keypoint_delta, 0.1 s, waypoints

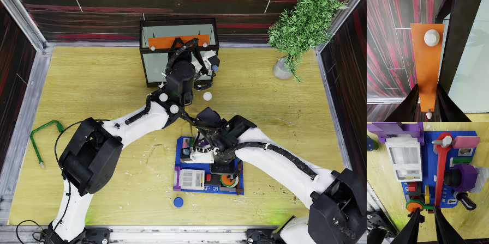R 115 766 213, 0 100 1, 5 -1 100, 28. L -8 622 541, -8 3 100, 3 100 -3, 31. Camera 857, 1 91 42, 100 -1 0

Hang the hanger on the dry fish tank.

R499500500502500504502500495 L501493494500496499502518501
